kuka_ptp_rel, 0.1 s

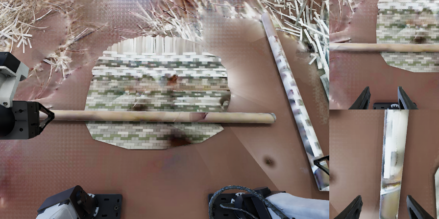R joints -76 92 59 -53 -16 -76, 116 -492 73, 28 0 -96, 1 -100 0, 67. L joints 22 56 69 -77 10 20, 197 278 244, 47 0 -88, 0 -100 0, 42. Camera 59 6 564, 43 -1 -90, -1 -100 1

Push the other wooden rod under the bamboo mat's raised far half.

R: PTP_REL {A1 -0.24, A2 0.48, A3 0.36, A4 0.19, A5 -0.03, A6 0.11}
R: GRIP(66.6)
L: GRIP(41.7)
